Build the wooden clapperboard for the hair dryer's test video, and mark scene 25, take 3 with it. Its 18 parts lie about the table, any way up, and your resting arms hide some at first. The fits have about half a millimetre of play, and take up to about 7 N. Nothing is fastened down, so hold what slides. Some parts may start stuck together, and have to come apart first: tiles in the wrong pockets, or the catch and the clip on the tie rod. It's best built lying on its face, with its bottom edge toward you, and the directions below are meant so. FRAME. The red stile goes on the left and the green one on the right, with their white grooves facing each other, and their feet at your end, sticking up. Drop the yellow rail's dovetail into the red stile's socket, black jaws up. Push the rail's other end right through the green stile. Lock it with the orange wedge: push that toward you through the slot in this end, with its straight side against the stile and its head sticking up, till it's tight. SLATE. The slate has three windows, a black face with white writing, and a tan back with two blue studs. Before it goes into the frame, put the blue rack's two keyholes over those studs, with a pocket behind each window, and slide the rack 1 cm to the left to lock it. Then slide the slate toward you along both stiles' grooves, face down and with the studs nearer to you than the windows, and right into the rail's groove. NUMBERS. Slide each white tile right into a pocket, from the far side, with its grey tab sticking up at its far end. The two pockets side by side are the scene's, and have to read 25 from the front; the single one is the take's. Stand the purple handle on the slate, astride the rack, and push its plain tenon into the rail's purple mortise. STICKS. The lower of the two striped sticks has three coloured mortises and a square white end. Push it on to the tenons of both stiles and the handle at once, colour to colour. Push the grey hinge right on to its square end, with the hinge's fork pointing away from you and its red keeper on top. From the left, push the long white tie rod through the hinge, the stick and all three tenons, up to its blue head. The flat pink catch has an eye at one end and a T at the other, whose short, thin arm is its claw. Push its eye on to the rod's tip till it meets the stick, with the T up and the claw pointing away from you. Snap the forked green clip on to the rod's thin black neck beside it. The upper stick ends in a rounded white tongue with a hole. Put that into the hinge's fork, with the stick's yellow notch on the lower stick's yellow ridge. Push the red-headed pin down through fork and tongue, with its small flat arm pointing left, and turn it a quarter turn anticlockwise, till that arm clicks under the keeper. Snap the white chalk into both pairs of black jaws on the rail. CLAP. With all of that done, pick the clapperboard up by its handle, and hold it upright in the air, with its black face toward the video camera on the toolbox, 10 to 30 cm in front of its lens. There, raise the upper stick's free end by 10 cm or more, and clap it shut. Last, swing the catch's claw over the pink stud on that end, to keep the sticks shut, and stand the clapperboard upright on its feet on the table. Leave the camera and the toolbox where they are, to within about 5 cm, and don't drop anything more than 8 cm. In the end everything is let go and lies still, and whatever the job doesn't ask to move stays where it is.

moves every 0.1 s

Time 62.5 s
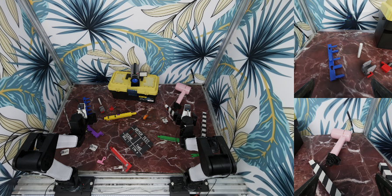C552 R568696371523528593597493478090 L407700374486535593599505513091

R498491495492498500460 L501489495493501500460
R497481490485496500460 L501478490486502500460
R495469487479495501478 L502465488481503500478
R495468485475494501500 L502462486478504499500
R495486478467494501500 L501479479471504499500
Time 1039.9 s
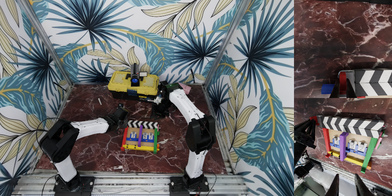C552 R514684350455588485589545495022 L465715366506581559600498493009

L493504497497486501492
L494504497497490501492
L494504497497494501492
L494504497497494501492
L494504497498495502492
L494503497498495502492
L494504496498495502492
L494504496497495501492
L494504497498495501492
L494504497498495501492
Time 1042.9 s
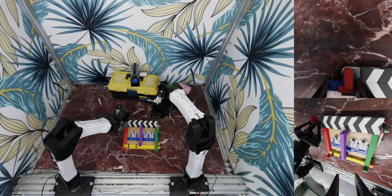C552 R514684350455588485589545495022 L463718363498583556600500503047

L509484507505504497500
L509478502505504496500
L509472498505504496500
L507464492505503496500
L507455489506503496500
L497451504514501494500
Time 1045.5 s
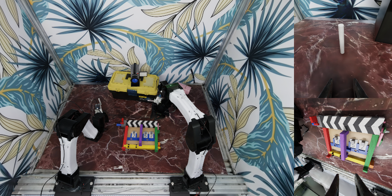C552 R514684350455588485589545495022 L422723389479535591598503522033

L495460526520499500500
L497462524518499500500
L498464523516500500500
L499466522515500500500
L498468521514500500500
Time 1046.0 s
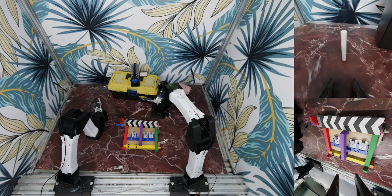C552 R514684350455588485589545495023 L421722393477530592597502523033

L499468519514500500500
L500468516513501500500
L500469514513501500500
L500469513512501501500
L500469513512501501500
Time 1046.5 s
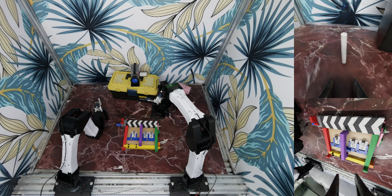C552 R514684350455588485589545495023 L421722394477529593597501524033

L500469513512501501500
L501470512512501500500
L501474509510501499500
L502480506508500499500
L501486504506500499500
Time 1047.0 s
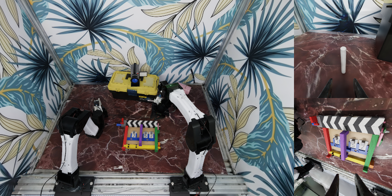C552 R514684350455588485589545495023 L420717397477522595597501523033

L501489502504500499500
L501493501
L500497500
L500498500
L500498500
L500498500
L500498500
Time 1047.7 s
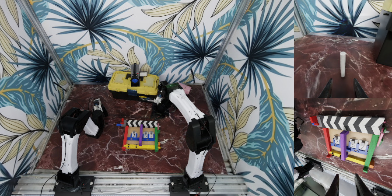C552 R514684350455588485589545495023 L421715398477519595597500523033

hold
hold
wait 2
L500502499
hold
L499503505499500500489
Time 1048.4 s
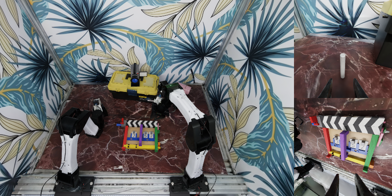C552 R514684350455588485589545495023 L421714398477519596597499523030

L498504511499500500489
L498504511499500500494
L497507512
L497513510
L498515510497500501500
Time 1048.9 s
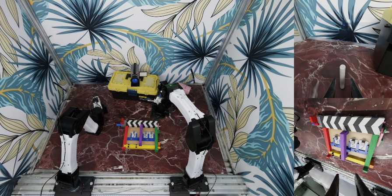C552 R514684350455588485589545495023 L420711402477516596597498524022

L499517507496500501500
L499522505495501501500
L498523505495501501500
L498523507495501501500
L498522508495500501500
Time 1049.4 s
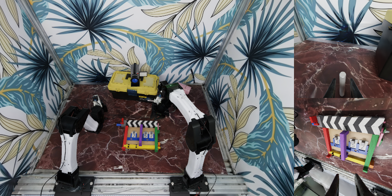C552 R514684350455588485589545495023 L419711406477516596597497524022

L499521505495500501500
L499520502495501501500
L499521500495501501500
L499521499495500501500
L500520499496500501500
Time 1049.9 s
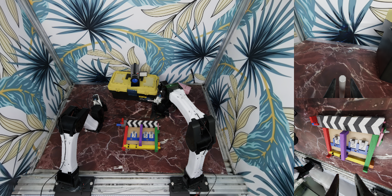C552 R514684350455588485589545495023 L419712407477516596597497524022

L500520499496500501500
L500517499496500501500
L500508500
hold
hold
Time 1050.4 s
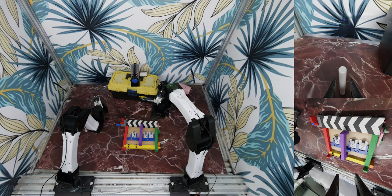C552 R514684350455588485589545495023 L419717407477520595597499524022

hold
hold
hold
L500500499500500500478
L500500499500500500478
L500500499500500500492
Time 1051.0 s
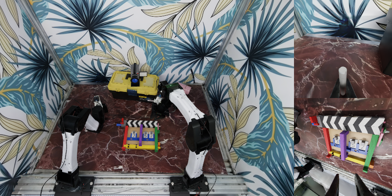C552 R514684350455588485589545495023 L419717407477520595597499524009

L500500499500500500493
L500500499500500500493
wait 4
L499485500
L498470500501499501493
L481457504503493503493
L465445509506488504493
L448444513507482506493
L439445515507478507493
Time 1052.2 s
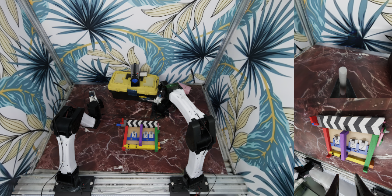C552 R514684350455588485589545495023 L409704409466515593594502534009

L437445515507477507493
L438445513507476507493
L454448505502481508493
L471452497497486509493
L501466487492497508493
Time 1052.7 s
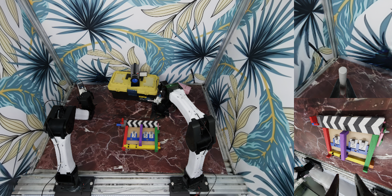C552 R514684350455588485589545495023 L390690413445509583583509554009

L521477483489504507493
L530488482488507505493
L538499480486510505493
L540503478485512505493
L535503479486511504493
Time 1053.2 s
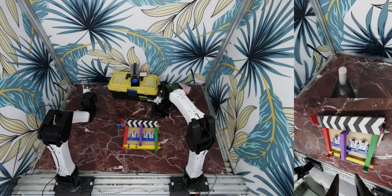C552 R514684350455588485589545495023 L402688406452519586587523544009

L535499478486512504493
L537498477486513504493
L533500477487512504493
L534502475487513505493
L534505474486514505493
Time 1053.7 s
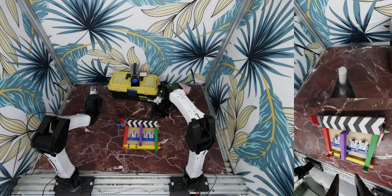C552 R514684350455588485589545495023 L415690398465531588591533525009

L529504475487512505493
L531502474487513505493
L532503471486514505493
L527504474487512505493
L528505472486513505493
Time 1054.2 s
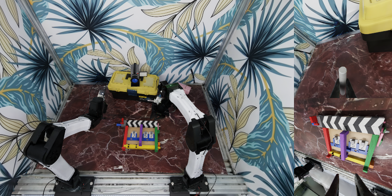C552 R514684350455588485589545495023 L427691389478544587591541503009

L528507469485514506493
L524505472487512505493
L525504469486513506493
L525506467485514507493
L521504472488512506493
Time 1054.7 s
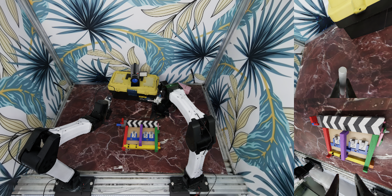C552 R514684350455588485589545495023 L437695379488557581587546480009

L523502470487513506493
L524502468486514506493
L519498475489511505493
L522495474489513505493
L523495472488514506493
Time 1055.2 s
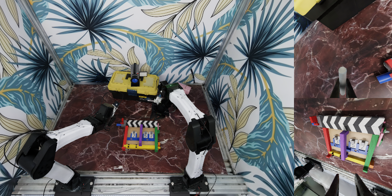C552 R514684350455588485589545495023 L446699368495570571578547459009

L527496466486517507493
L529497463484519508493
L526499462483518509493
L524500462482518510493
L523503461482518510493
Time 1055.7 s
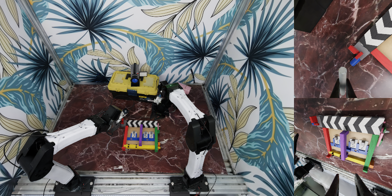C552 R514684350455588485589545495023 L457699356503582557560544434009

L521508460480518512493
L520511460479518513493
L519511460479518513493
L519509461480518513493
L518509461480517514493
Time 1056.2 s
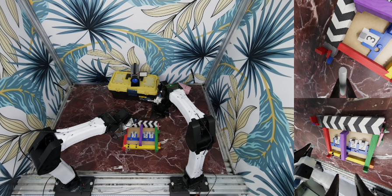C552 R514684350455588485589545495023 L468703343502593537536534413009

L519508462479517514493
L518508462479517515493
L518507462479517515493
L517506462479516516493
L508503469484511512493
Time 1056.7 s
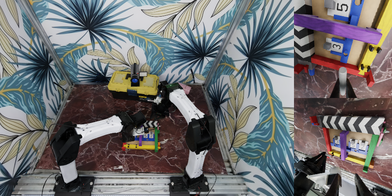C552 R514684350455588485589545495023 L480707333493598517512518402009

L505503472485510512493
L502502473486509512493
L506502476487509511493
L504502477489508510493
L498503481491505508493
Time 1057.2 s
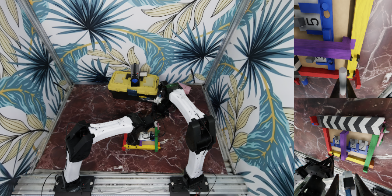C552 R514684350455588485589545495023 L485710327486599507500507400009

L495504486493503507493
L494505489494502505493
L495506490495502505493
L496506490495502504493
L497507490496502504493
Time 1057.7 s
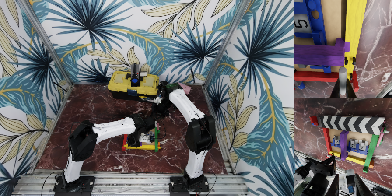C552 R514684350455588485589545495023 L485712326483598504498503400009

L497507490496502504493
L497505491496501504493
L496503492497501504493
L495501492497501503493
L496499493497501503493
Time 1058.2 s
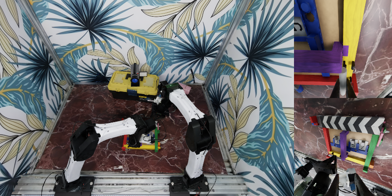C552 R514684350455588485589545495023 L485714325482598503497502400009

L495499493497501503493
L495499492497501503493
L495499493497500503493
L496499494498500503493
L496499496
L498499499
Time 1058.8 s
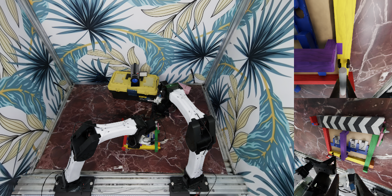C552 R514684350455588485589545495023 L484714323479598501496500400009

hold
hold
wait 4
L501502500
L501504500500500499493
L501506500
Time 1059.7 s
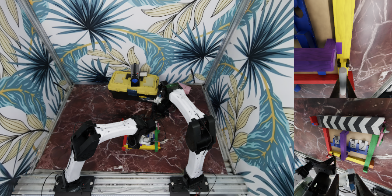C552 R514684350455588485589545495023 L484714323479598501496500400009

L501507500
L501510499
L500512499
L499513498
L498513498
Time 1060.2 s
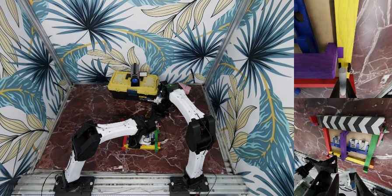C552 R514684350455588485589545495023 L485716324480598501496500400009

L498513498
L498513498
L498514498
L499515499
L499513500
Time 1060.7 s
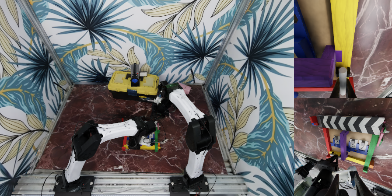C552 R514684350455588485589545495023 L485718323480598500496500400009

L498512500
L498511500
L498510499
L498508499
L498506500
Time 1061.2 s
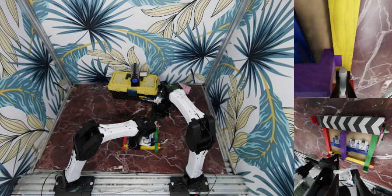C552 R514684350455588485589545495023 L485719323480598500496499400009

L498506500
L498505500
L497505499
L497505499
L497505499
L497505499
L497505499
L497505499
L497505499
L498503500
L500500500500500500493
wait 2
L501500501501500500540
L501500501501500500540
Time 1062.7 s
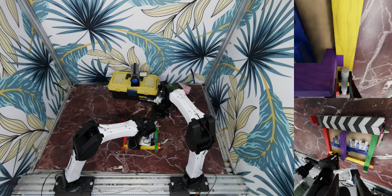C552 R514684350455588485589545495023 L485719324481598502496501400033

L501499499500500500529
L500497498
L501492498
L502487498
L503479498
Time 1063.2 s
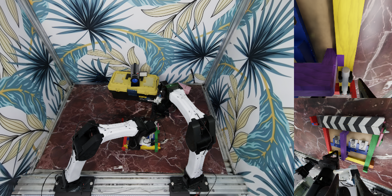C552 R514684350455588485589545495023 L485719324480598502496501400048

L505472498
L506468498
L504466497
L502473497
L499481496
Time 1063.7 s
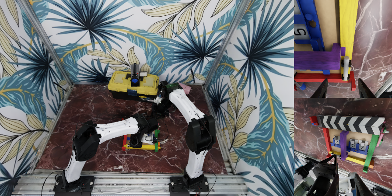C552 R514684350455588485589545495023 L487711324481598502496501400048

L498487496
L499489496
L501489498
L501489498
L502490499
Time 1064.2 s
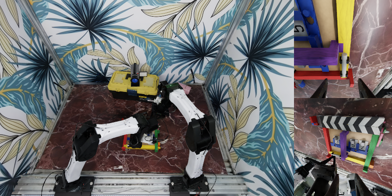C552 R514684350455588485589545495023 L487710323480598501496500400048

L501493499
L501494500
L500496500
L501496501
L501497501
L501497501
L501497501
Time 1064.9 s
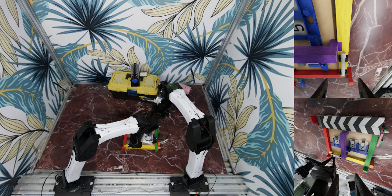C552 R514684350455588485589545495023 L487709323480598501496500400048

L501497501
hold
hold
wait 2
R514496499506499499500
R528491498511497498500
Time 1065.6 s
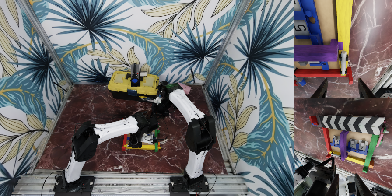C552 R515685350456588485589544496023 L487708323480598501496500400048

R537487497515496498500
R544479498520495497500
R544479497522493496500
R539483496520492495500
R540485496520491494500
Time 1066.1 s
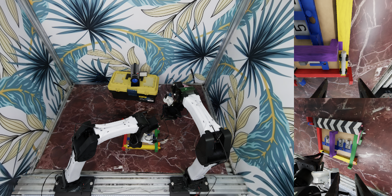C552 R530678347459591501591541509023 L487708323480598501496500400048

R541485496521491493500
R537487496518492493500
R523490498514494494500 L502497504500491499487
R511495501508495496500 L503494507501483498487
R505501501504497497500 L504492509501476498492
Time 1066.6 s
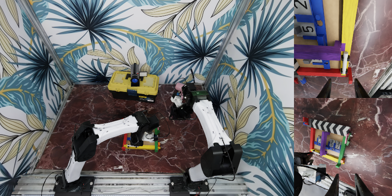C552 R540674346463592513592534520023 L489705324484599502504502400036

R504501502502498498500 L502495509500473499500
R503501502 L500498509498471501500
R503500502 L499503509497470502500
R503500501 L499508508496470503500
R502500501 L498512507496470504500
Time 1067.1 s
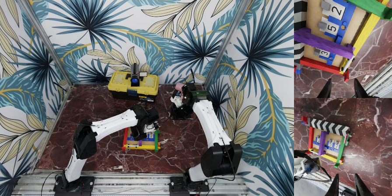C552 R540674346464592514592533522023 L492700329490599499537503407035

L499512507496470503500
L500512508496470503500
L500513509496470503500
L501514510496470503500
L500515509495470503500
